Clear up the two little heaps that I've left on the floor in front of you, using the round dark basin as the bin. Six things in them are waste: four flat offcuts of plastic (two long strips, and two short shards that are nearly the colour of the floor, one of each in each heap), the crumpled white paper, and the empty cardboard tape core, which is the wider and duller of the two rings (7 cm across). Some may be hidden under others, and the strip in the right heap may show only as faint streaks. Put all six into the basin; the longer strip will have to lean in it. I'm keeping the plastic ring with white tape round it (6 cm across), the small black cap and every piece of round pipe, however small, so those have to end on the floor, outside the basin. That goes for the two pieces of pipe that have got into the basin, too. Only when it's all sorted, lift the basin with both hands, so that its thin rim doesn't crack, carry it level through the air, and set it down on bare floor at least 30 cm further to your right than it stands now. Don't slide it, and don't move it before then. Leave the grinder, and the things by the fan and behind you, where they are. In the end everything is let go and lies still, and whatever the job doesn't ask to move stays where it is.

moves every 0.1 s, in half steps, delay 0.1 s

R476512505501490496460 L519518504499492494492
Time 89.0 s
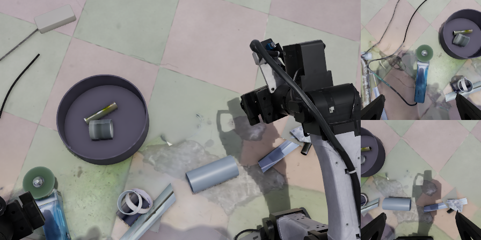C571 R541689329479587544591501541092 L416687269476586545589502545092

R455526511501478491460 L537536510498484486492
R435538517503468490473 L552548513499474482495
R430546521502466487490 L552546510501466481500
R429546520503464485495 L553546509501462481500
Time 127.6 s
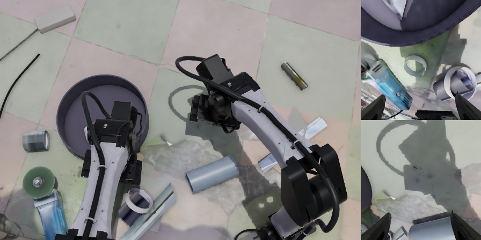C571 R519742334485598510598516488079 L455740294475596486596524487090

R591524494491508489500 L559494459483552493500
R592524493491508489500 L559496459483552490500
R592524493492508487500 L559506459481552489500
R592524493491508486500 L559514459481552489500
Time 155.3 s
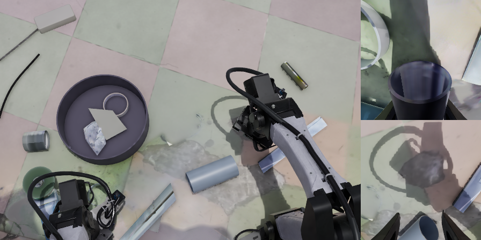C571 R546746327496598517582513445054 L443762263500600499577500437052

R588520470492526497500
R587522469492524497500
R580524469492522497500
R557518472494514498500
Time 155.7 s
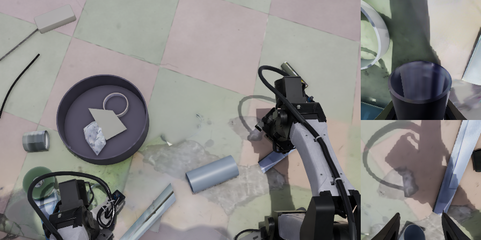C571 R560748325499599514571511431054 L443762263500600499578500437052

R545522476496512499500
R539524477496510499500
R536528477496510499500
R530526482497508498500
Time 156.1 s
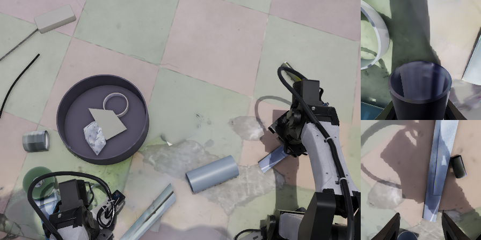C571 R568749323501599513565509425054 L443762263500600499578500437052

R526526482497508498500
R519524481496506499500
R513528482496506499500
R509532484496506499500
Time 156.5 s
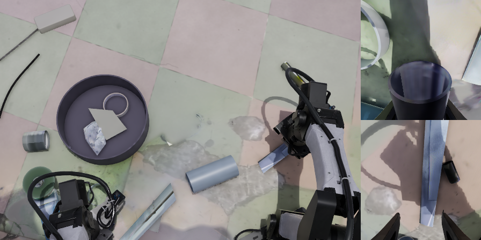C571 R571751323501599514562510422054 L443762263500600499578500437052

R509536481493506500500
R508536479493508500500
R509530481493508500500
R507524480494506498500
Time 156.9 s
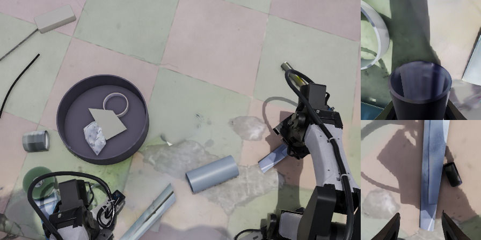C571 R571753323501599513562510422054 L443762263500600499578500437052

R507520483494506498500
R507518483496506499500
R507518483496506499500
R507518483496504499500
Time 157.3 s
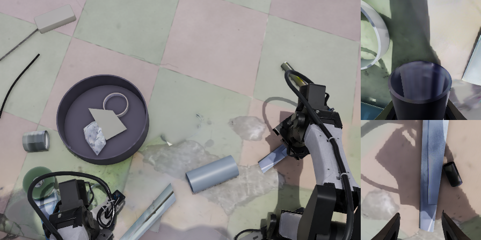C571 R571754322501599513561509421054 L443762263500600499578500437052

R506514485496504499500
R506508492
R505504496
hold
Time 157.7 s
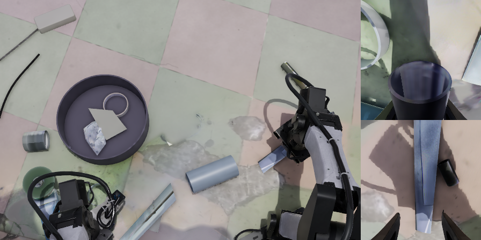C571 R572756321501599511559508420054 L443762263500600499578500437052

hold
hold
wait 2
L500500500500500500514
L500500500500500500514
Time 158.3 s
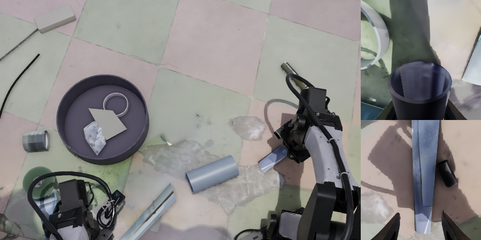C571 R572756320502599511559508420054 L443762263500600499578500437052

L500500500500500500511
hold
hold
hold
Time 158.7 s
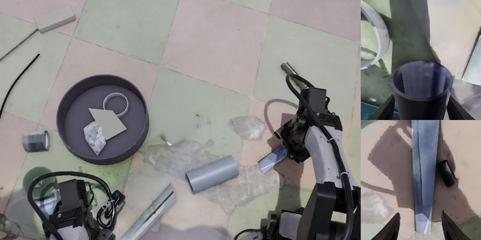C571 R572756320502599511559508420054 L443762263500600499578500437064

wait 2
L508462503516500505500
L516422505531500508500
L539414511531502505500
L556432518520504503500
L572464520507502498500
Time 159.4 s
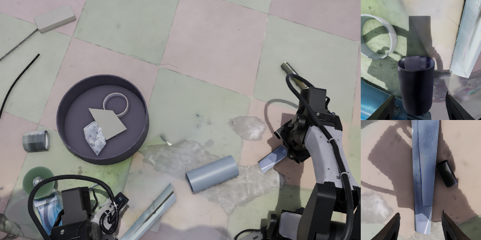C571 R572756320502599511559508420054 L448753262498599510576508436064

L576472531507500498500
L574474534510496497500
L568482529507494498500
L557488527507494498500
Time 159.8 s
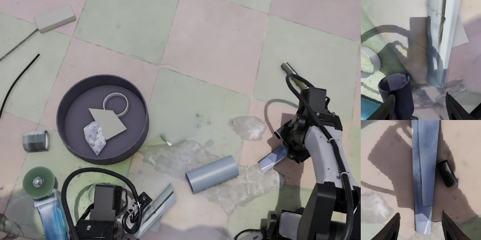C571 R572756320502599511559508420054 L461752263500600509572506431064

L546488526507494498500
L532486528508494499500
L525490530511494498495
L520496530511496498495
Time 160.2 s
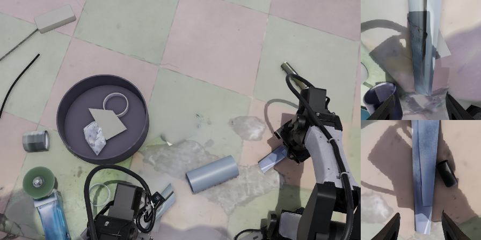C571 R572756320502599511559508420054 L468753263501600507573504432063

L516498526508498499500
L511502518506500499500
L511506515506502499500
L513508512506502499500
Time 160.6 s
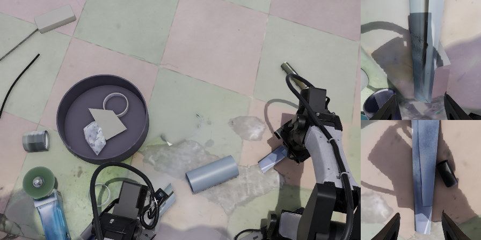C571 R572756320502599511559508420054 L470754266502599510574505433060

L512512507
L509510501
L505504504
L504500505
